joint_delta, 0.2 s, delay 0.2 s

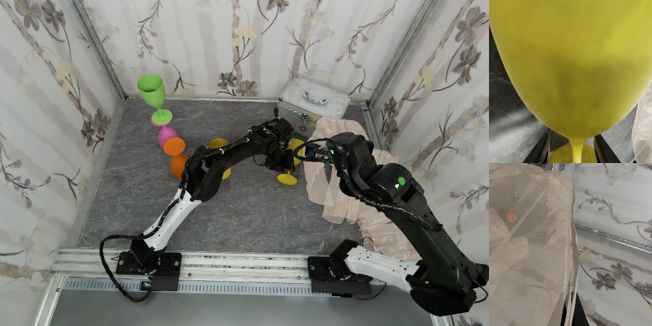R joints 42 54 79 -67 54 -62, 234 -275 375, 85 -33 -42, 45 4 89, 5. L joints -47 147 129 -48 25 -37, 352 -158 40, -7 -53 -84, -23 -81 53, 42. Camera -190 9 951, 53 0 -85, 2 -100 1

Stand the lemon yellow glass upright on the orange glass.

R500500500500500500495 L498505513496498498458
